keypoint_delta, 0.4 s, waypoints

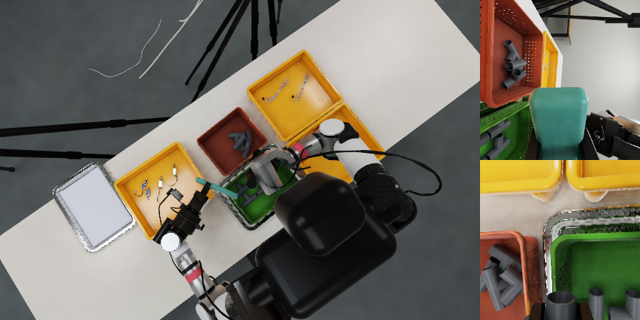R 108 1142 126, 10 95 28, 59 18 -79, 23. L -127 1065 15, 34 17 92, 7 -99 15, 28. Camera 1271, 0 99 11, 100 0 0

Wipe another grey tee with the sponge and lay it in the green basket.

R543524474521493506496487544 L439507421497529497501474505
